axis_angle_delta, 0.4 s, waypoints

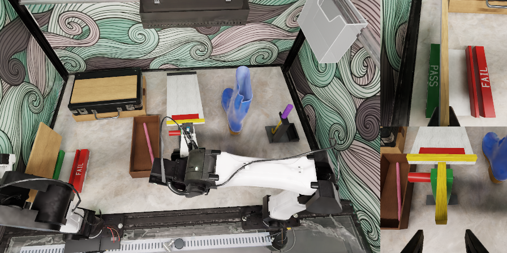R 173 -32 219, 74 1 -67, 2 -100 2, 45. L 144 495 143, 71 -6 -70, 0 -100 8, 8. Camera -124 -23 853, 52 -2 -85, -5 -100 -1

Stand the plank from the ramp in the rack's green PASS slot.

right position: 0.0 0.0 0.0; rotation: 0.17 -0.97 -0.16 0.1
left position: 0.1 0.4 -0.1; rotation: 0.98 -0.16 -0.11 1.2; gripper: 0.0
